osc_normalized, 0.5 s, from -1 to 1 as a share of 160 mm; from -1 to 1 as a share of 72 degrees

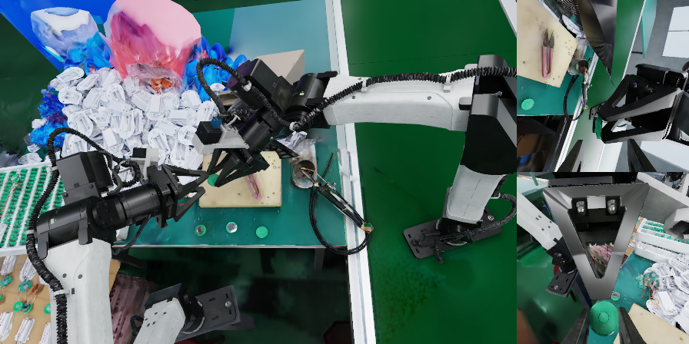R 194 140 241, -26 87 -42, 96 28 -2, 27. L 183 172 252, 28 -83 -48, 15 -45 88, 40. Camera -105 58 755, 48 1 -88, -27 -95 -15

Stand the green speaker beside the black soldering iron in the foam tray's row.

[-0.001, 0.006, 0.000, -0.001, 0.005, -0.001, 0.52, 0.002, -0.002, 0.004, -0.003, -0.002, -0.001, 0.15]
